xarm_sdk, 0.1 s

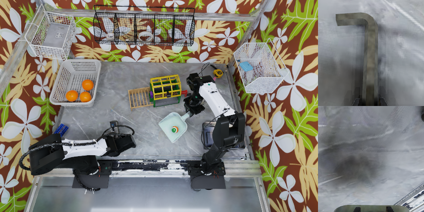R 264 -211 143, -14 11 -98, -83 -56 6, 24. L 171 192 23, 64 14 -76, 18 -98 -3, 16. Camera -161 -26 981, 49 -2 -87, 0 -100 2
right.set_servo_cartesian([263.8, -211.2, 142.8, 176.8, 9.9, -56.3])
right.set_gripper_position(224)
left.set_servo_cartesian([171.3, 191.6, 22.9, -177.5, -40.7, 8.9])
left.set_gripper_position(149)

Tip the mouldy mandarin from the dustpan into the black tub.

right.set_servo_cartesian([262.8, -237.9, 160.2, 176.7, 6.5, -40.8])
right.set_gripper_position(0)
left.set_servo_cartesian([172.4, 189.2, 15.6, -179.5, -40.3, 9.6])
left.set_gripper_position(0)
